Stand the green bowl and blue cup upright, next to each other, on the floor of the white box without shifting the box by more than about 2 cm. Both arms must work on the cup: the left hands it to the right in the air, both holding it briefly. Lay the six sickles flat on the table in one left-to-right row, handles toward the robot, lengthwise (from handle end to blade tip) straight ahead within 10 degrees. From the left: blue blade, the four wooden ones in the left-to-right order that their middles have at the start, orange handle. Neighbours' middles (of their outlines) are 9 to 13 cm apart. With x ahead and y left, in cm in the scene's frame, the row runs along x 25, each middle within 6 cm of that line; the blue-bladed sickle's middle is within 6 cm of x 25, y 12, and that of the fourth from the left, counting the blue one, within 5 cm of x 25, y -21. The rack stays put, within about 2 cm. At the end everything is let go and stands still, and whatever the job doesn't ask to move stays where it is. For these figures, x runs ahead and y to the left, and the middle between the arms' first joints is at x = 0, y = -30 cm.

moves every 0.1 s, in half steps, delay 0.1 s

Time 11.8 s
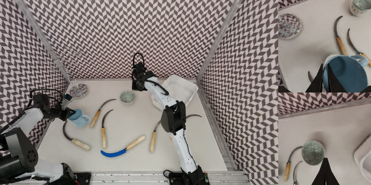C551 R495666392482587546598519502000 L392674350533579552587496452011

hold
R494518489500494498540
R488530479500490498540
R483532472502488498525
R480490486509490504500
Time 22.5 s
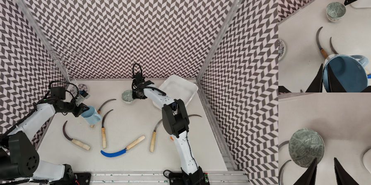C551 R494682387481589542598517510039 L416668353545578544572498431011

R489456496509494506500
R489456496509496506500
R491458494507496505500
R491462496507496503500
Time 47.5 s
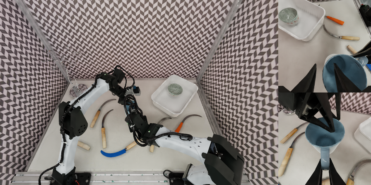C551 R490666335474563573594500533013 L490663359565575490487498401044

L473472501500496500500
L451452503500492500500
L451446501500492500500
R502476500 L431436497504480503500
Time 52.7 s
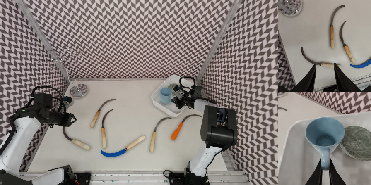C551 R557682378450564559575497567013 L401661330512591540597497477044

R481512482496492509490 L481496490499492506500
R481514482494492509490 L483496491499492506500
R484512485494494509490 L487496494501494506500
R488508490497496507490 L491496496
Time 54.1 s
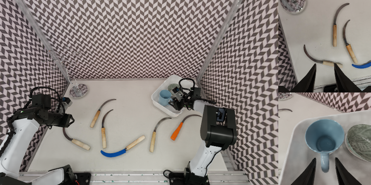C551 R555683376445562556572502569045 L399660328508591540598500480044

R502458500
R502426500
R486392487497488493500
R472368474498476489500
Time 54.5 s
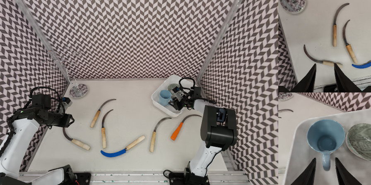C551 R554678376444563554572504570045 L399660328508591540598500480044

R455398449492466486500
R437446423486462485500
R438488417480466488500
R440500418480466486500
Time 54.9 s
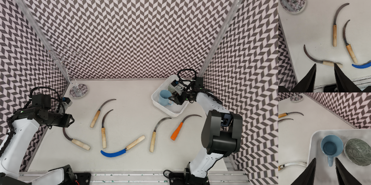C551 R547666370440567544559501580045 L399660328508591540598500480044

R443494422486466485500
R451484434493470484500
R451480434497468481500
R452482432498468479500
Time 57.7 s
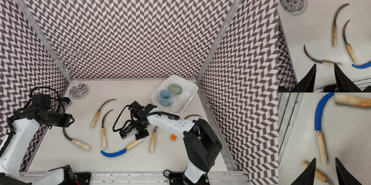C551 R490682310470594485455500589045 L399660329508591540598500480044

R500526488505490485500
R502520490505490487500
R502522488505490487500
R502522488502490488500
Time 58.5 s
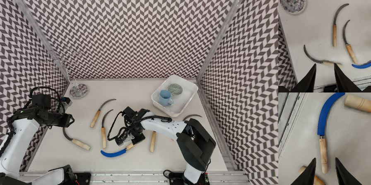C551 R486686306474596485447499585045 L399660329508591540598500480044

R511516496500496488500
R512510500502498490500
R513510498502498490500
R513510498502498490500
R513508498502498490500
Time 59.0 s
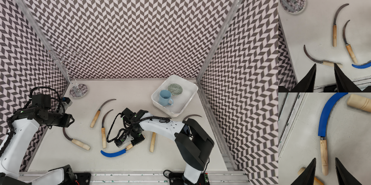C551 R486687306476596486446499584045 L399660329508591540598500480044

R511508498499498492500
R511506498499498494500
R507502497
R504498499
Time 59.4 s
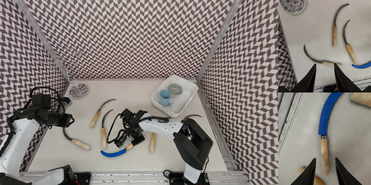C551 R487688306479597486446501584045 L399660329508591540598500480044

hold
hold
hold
hold
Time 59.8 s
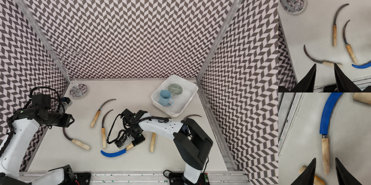C551 R488688306480597485445501584045 L399660329508591540598500480044

R498498502
R498498502
R498498502
R498498502
R498498502
R494514499
R491528496
R489538496
R493538493
R496538491
R495532493
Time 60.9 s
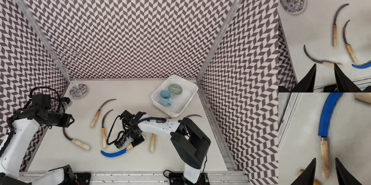C551 R486692306479597486445500583045 L399660329508591540598500480044

R497532493
R497532493
R498532491
R498532491
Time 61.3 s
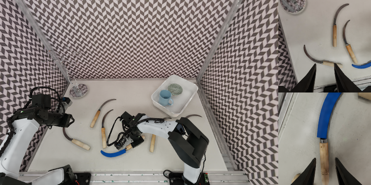C551 R486694305479597486444500583045 L399660329508591540598500480044

R499532492
R499524494
R501520494
R501516494
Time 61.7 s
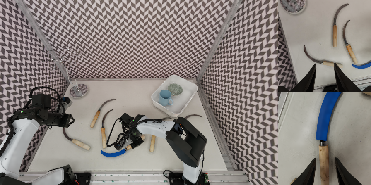C551 R485696305479597486444500583045 L399660329508591540598500480044

R503514493
R505514493
R506514491
R505512493
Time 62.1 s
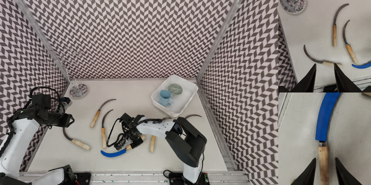C551 R485697305479597486445500583045 L399660329508591540598500480044

R501508496
hold
hold
hold
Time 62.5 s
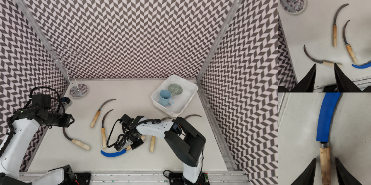C551 R485698304479597485445501584045 L399660329508591540598500480044

hold
R500500500500498500460
R500500500500498500460
R500500500500498500476
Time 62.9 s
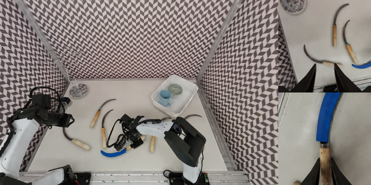C551 R485698304479597485445501584022 L399660329508591540598500480044

R500500500500498500479
R500500500500498500479
R500500500500498500479
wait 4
R512482490
R524464480
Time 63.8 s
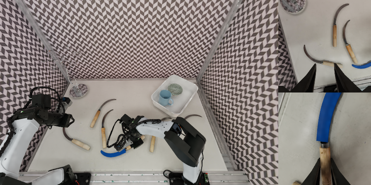C551 R485698304479597485445501583022 L399660329508591540598500480044

R528436479500504498490
R526408478500508500490
R508410491502524502490
R495424503503538505490
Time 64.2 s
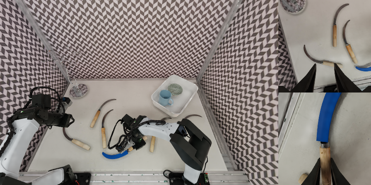C551 R489691301481597484446504584022 L399660329508591540598500480044

R486446510504550503490
R486456512504556503490
R481458515505560505490
R478454518507562507490
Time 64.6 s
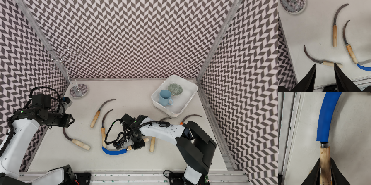C551 R489689300482597487465506594022 L399660329508591540598500480044

R474456522508564510490
R472458521508564510490
R471460523510564510490
R471460525510564510490
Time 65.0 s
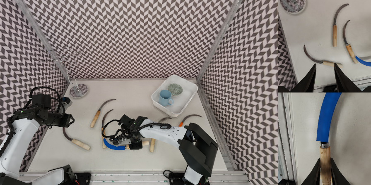C551 R487688301482598493492506599022 L399660329508591540598500480044

R471460527512564512490
R468458529512564512490
R466458530512564512490
R466458530512564514490
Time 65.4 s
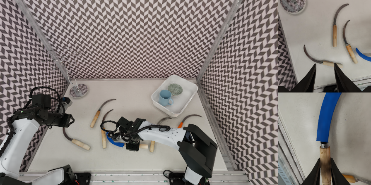C551 R486688301483599499518504598022 L399660329508591540598500480044

R463458534514566515490
R461462533514566515490
R461464533512566512490
R461468533512564512490
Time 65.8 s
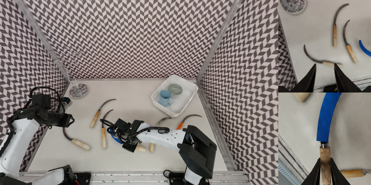C551 R483686302484598506544502590022 L399660329508591540598500480044

R465476534512564510490
R470482531510564510490
R470484529510566510490
R470482531510566510490
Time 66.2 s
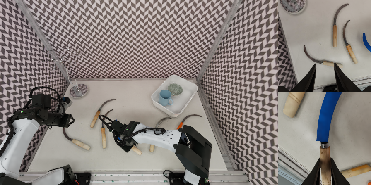C551 R480687303487598511566500575022 L399660329508591540598500480044

R472482529512566510490
R476484528513566508490
R481486527513566508490
R483488527511564506490
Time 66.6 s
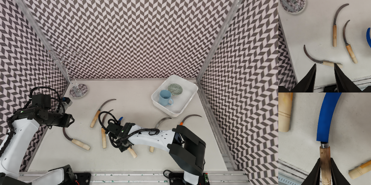C551 R478689304491598516584499555022 L399660329508591540598500480044

R483494527513564506490
R483498527513562506490
R487506524513548506490
R487506524513534508490
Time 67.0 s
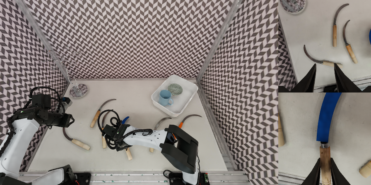C551 R477693305497598518595497532022 L399660329508591540598500480044

R487502524513522508490
R487502524513514508490
R490502522513510506490
R494504521511508504490
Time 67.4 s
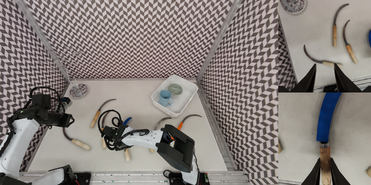C551 R476695305497598519596498526022 L399660329508591540598500480044

R494504519511508504490
R494506519511508504490
R496506520511508506490
R497502518511508506490
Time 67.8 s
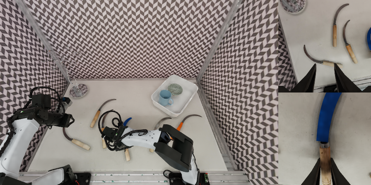C551 R475697306497598520597498526022 L399660329508591540598500480044

R497498516509508504490
R495494513507506503490
R496494511507506503490
R496494511507506503490
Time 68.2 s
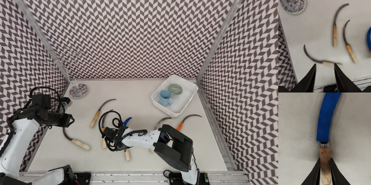C551 R476698306497598522597498526022 L399660329508591540598500480044

R496494511507506503490
R496492511506506503490
R498494510506504503490
R499494508506504503490
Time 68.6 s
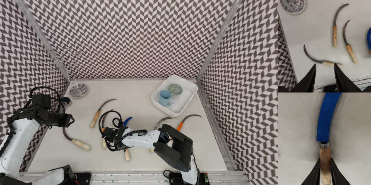C551 R475698307496597523597498524022 L399660329508591540598500480044

R499494508
R499494506
R497492504
R500494502
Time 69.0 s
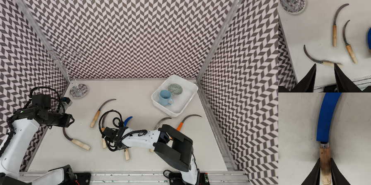C551 R475698308496597524597498522022 L399660329508591540598500480044

R500494500
R500494500
R500494500
R498494500
R498494500
R498494500
R498494500
R498492500500498500524 L499510494496486499500
R500492500500498500524 L498520487492472501500
R500492500500498500521 L495530481487460502500
R500494500 L494534479486452501500
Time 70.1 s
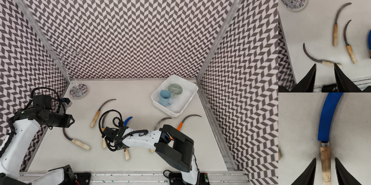C551 R475696308494597525597500522044 L400663327506593537599499488044

R502488498 L490534480487448504500
R502476498 L486534479487444504500
R493456503500500498500 L486534479487444504500
R485444505 L486532479487442502500
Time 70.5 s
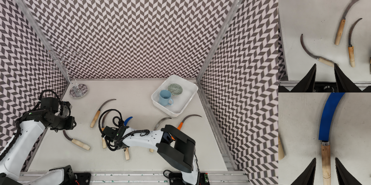C551 R475693308494597525597500522045 L400668323498595530599498511044

R470448509504500499500 L486534479487442502500
R459460511505500497500 L486538477486442499500
R451484511505500495500 L486540475484444499500
R446508514504500491500 L488542475484444499500
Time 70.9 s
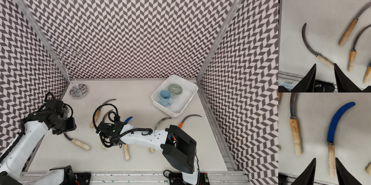C551 R466680311488594531597505523045 L399673320493597524593498536044

R448536515503500486500 L489542473484444499500
R448546515503500486500 L491542472482444497500
R446544514502500488500 L489542472484444497500
R442540518504502491500 L489540472484446497500
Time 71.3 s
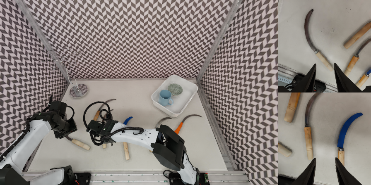C551 R456681314489593534597504523045 L399678317492598515581498558044

R442538518504502491500 L489540470484446497500
R450542515504502489500 L489536473486450497500
R468544508502500488500 L490530478488458498500
R477544506500500488500 L490528478488462498500
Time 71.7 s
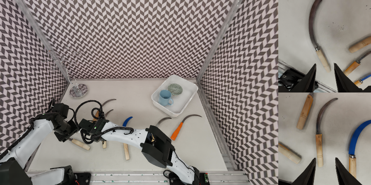C551 R445681318487592538597504522045 L399683314493599509567499575044

R483544505500500488500 L492528478489464496500
R479542504500500488500 L492528476489468496500
R486544501500500488500 L494524479489472496500
R490546498498500487500 L496522479491474496500
